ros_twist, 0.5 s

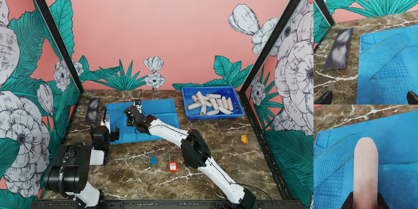R 463 190 56, 68 31 -67, 11 -94 -32, 26. L 385 329 81, 89 17 -43, 9 -98 -19, 96. Camera -119 64 891, 64 -1 -77, -1 -100 1

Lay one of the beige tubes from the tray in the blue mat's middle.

right_twist: {linear: {x: 0.000, y: -0.001, z: 0.000}, angular: {x: 0.00, y: 0.00, z: 0.00}}
right_gripper: {position: 0.008}
left_twist: {linear: {x: 0.000, y: 0.000, z: 0.000}, angular: {x: 0.00, y: 0.00, z: 0.00}}
left_gripper: {position: 0.096}
